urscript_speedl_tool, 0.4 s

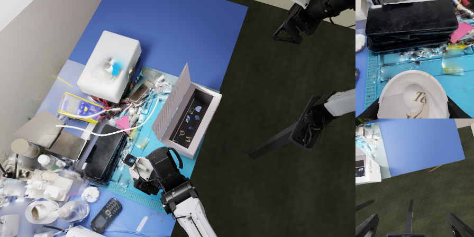R 293 563 446, -39 89 24, 55 1 83, 95. L -115 801 80, -61 74 28, 46 4 89, 71. Camera 867, 0 95 30, 100 0 0

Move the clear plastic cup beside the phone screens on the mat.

speedl(in_tool([0.000, 0.000, 0.000, 0.00, 0.00, 0.00]), a=5) # right
rq_move(0) # right
speedl(in_tool([-0.018, 0.002, 0.021, 0.00, 0.00, 0.01]), a=5) # left
rq_move(74) # left
